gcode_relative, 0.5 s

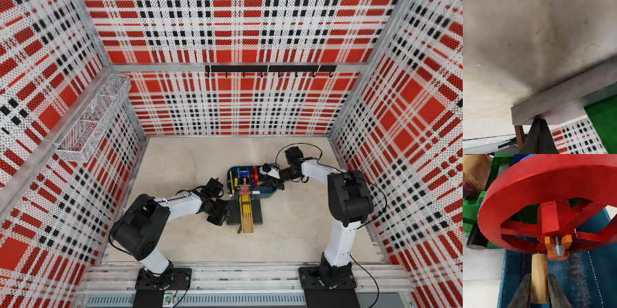R 368 -96 90, 0 81 -59, 100 1 2, 15. L 225 63 35, -1 -52 -85, 88 -41 25, 0. Camera -125 52 895, 64 0 -77, -1 -100 0

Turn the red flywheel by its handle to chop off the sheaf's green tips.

T1 G91 G1 X9.1 Y0.5 Z-2.9 A0.1 B0.0 C0.1 S0.0
